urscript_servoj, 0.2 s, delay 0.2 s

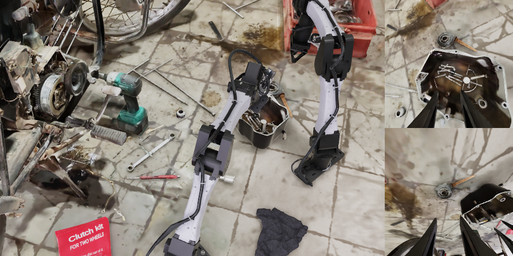R joints -31 113 117 -94 -5 106, 321 -483 198, 5 9 -99, -68 73 3, 38. L joints -63 137 131 -44 2 19, 278 -243 152, 27 -59 -76, -96 -20 -19, 37. Camera -414 596 1261, 50 -40 -76, -63 -78 0
servoj([-0.5449, 1.9798, 2.0389, -1.6445, -0.0957, 1.8545]) # right
rq_move(149) # right
servoj([-1.0975, 2.3896, 2.2855, -0.7712, 0.0382, 0.3242]) # left
rq_move(153) # left

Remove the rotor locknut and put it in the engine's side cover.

rq_move(147) # right
servoj([-1.0745, 2.0945, 2.0445, -0.7603, 0.0505, 0.2532]) # left
rq_move(156) # left
